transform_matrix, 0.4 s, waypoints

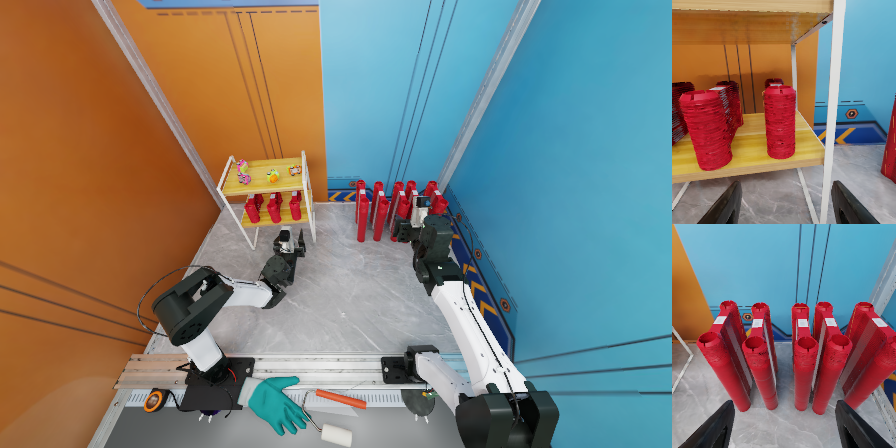R 384 -295 300, 96 0 -27, 0 -100 0, 70. L 405 98 199, 99 -3 12, -3 -100 -1, 59. Camera -54 -62 794, 64 0 -77, 0 -100 0
right matrix: 0.267 0.005 0.964 0.384 0.002 -1.000 0.004 -0.295 0.964 0.001 -0.267 0.300; gripper: 0.070
left matrix: -0.117 -0.033 0.993 0.405 -0.010 -0.999 -0.034 0.098 0.993 -0.014 0.116 0.199; gripper: 0.059

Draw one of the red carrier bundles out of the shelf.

right matrix: 0.269 0.006 0.963 0.385 -0.047 -0.999 0.019 -0.286 0.962 -0.050 -0.269 0.294; gripper: 0.078
left matrix: -0.123 -0.124 0.985 0.489 0.004 -0.992 -0.124 0.102 0.992 -0.012 0.122 0.190; gripper: 0.058
